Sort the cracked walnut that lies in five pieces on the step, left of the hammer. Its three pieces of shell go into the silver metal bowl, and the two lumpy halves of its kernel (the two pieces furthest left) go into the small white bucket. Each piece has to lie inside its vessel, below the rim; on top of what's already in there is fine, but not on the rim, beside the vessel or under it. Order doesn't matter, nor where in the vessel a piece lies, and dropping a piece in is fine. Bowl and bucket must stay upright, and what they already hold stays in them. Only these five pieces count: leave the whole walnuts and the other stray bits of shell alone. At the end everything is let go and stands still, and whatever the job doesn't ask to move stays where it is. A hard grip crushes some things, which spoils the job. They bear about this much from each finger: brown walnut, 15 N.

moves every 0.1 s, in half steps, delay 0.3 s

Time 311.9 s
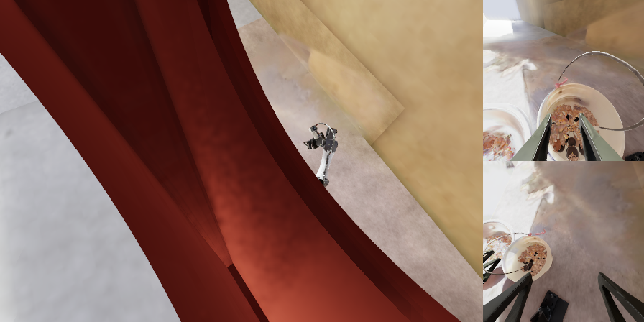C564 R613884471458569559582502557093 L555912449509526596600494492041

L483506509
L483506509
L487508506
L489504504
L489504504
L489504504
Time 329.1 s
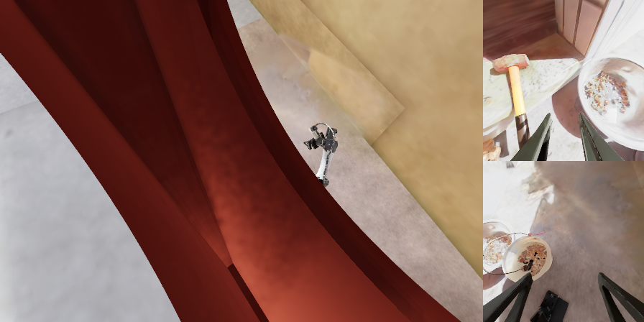C564 R613884471458569559582502557093 L509914369422563507505496600041

L569504319499446494500
L569506331497448492500
L568506344497452492500
L559510364497458492500
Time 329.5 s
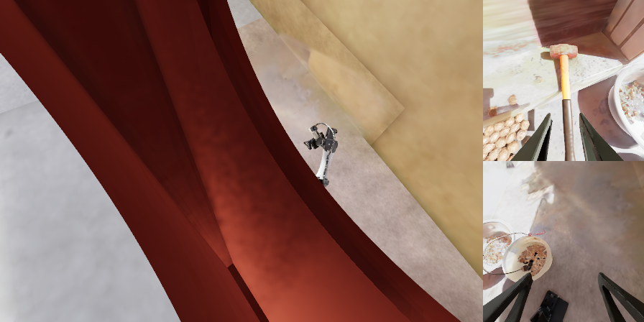C564 R613884471458569559582502557093 L516914341425564485477496597041

L556518372499460492500
L545528390499470492500
L536534404499480494500
L522534429497488496500
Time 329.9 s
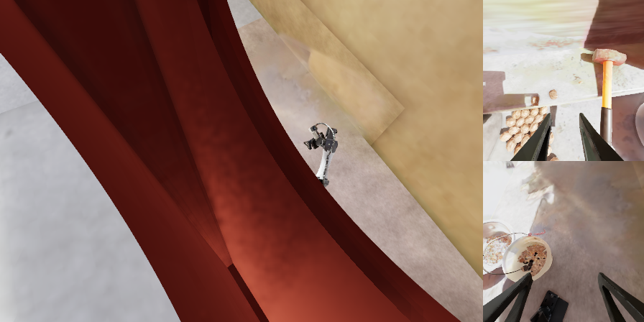C564 R613884471458569559582502557093 L522915317431565468455496589041

L507530450
L499520472
L497522482
L500518490
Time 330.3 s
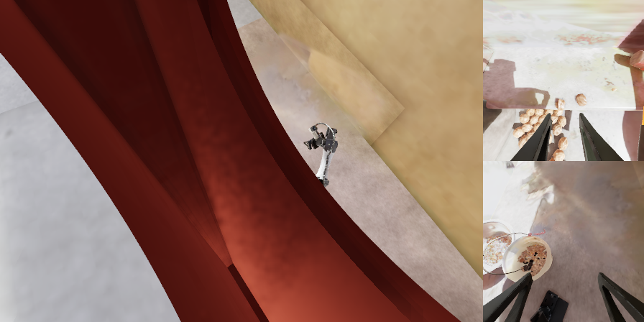C564 R613884471458569559582502557093 L525921302438567459444498583041

L505518493
L509518494499502494500
L513518494499502494500
L513518494501502494500
